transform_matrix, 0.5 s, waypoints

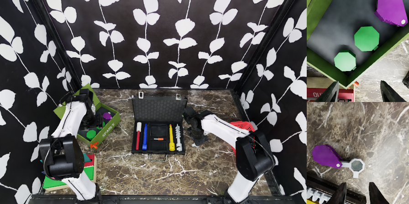R 296 -196 74, 11 -21 -97, -91 -42 -1, 33. L 331 355 141, 9 5 -99, 20 -98 -3, 65. Camera -114 51 893, 64 -1 -77, 0 -100 1
right matrix: 0.411 -0.906 0.106 0.296 -0.881 -0.424 -0.209 -0.196 0.234 -0.007 -0.972 0.074; gripper: 0.033
left matrix: 0.975 0.202 0.092 0.331 0.199 -0.979 0.046 0.355 0.100 -0.026 -0.995 0.141; gripper: 0.065

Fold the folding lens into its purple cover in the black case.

right matrix: 0.277 -0.957 0.084 0.295 -0.923 -0.289 -0.255 -0.178 0.268 -0.007 -0.963 0.063
left matrix: 0.974 0.226 0.002 0.332 0.226 -0.974 0.004 0.391 0.003 -0.003 -1.000 0.119
